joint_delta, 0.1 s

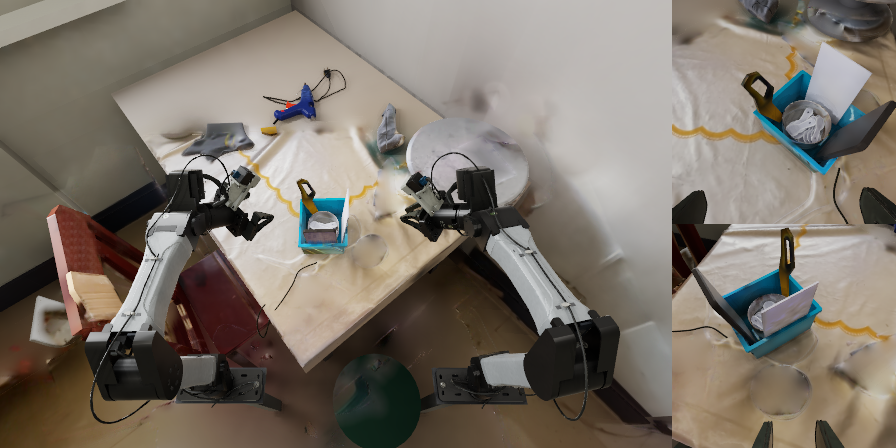R joints 11 81 68 -35 -35 -31, 346 -142 237, 42 67 -61, 84 -54 -2, 26. L joints 1 79 68 -36 37 32, 366 215 248, 55 -59 -59, -72 -69 2, 91. Camera -100 7 960, 50 2 -86, 0 -100 -3

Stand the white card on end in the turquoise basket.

R497483502493485495501 L500500500500500500501
